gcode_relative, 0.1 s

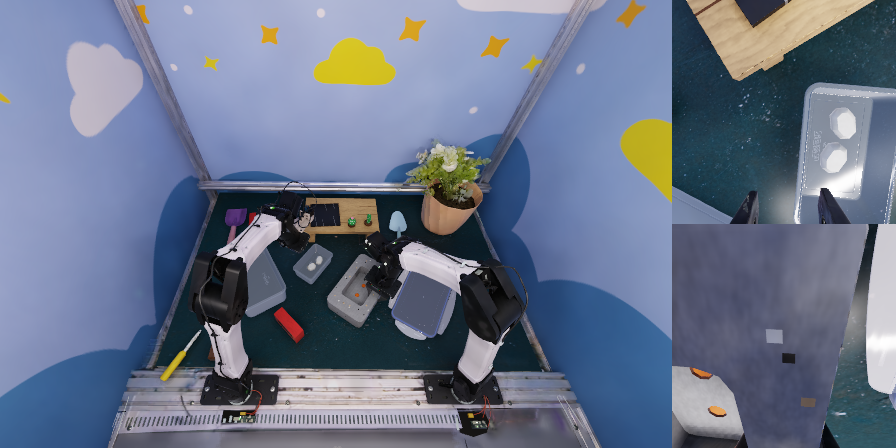R 259 -84 51, -8 16 -98, -58 -81 -9, 28. L 411 170 109, 30 -17 -94, -51 -86 -1, 32. Camera -121 65 880, 63 -2 -78, -1 -100 2

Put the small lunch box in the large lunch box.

T1 G91 G1 X-0.3 Y0.2 Z-0.5 A0.1 B-0.1 C-0.1 S0.0
T2 G91 G1 X0.4 Y-0.7 Z-2.6 A0.0 B0.0 C-0.4 S30.6
